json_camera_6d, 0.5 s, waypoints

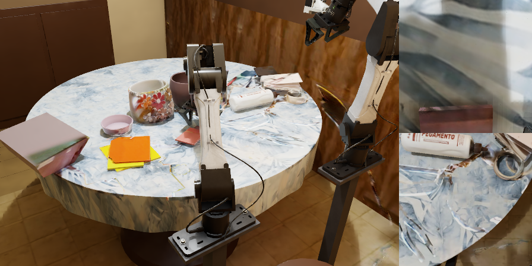R 387 -302 1160, -26 59 77, 84 -26 48, 92. L 7 -26 1253, 7 81 58, 87 24 -43, 92. Camera 638, 0 -86 -51
{"right": {"position": [0.387, -0.302, 1.160], "rotation": [-0.481, -0.765, 0.428, 0.838, -0.258, 0.481], "gripper": 0.092}, "left": {"position": [0.007, -0.026, 1.253], "rotation": [0.488, -0.533, 0.692, 0.870, 0.235, -0.432], "gripper": 0.092}}

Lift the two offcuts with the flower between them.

{"right": {"position": [0.387, -0.302, 1.160], "rotation": [-0.481, -0.765, 0.428, 0.838, -0.258, 0.481], "gripper": 0.092}, "left": {"position": [0.005, -0.019, 1.259], "rotation": [0.487, -0.520, 0.702, 0.872, 0.245, -0.423], "gripper": 0.092}}
